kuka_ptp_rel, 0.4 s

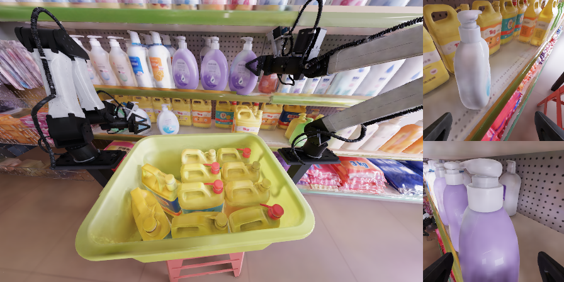R joints 26 53 32 20 -18 -3, 290 -223 448, 72 69 -4, 69 -72 3, 94. L joints 15 123 22 55 67 44, 299 338 147, 49 -82 -29, -86 -51 2, 94. Camera -326 -5 495, 79 -5 -61, -5 -100 2

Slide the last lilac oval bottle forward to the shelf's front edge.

R: PTP_REL {A1 0.10, A2 -12.54, A3 -2.09, A4 -10.45, A5 4.61, A6 0.81}
L: GRIP(93.6)
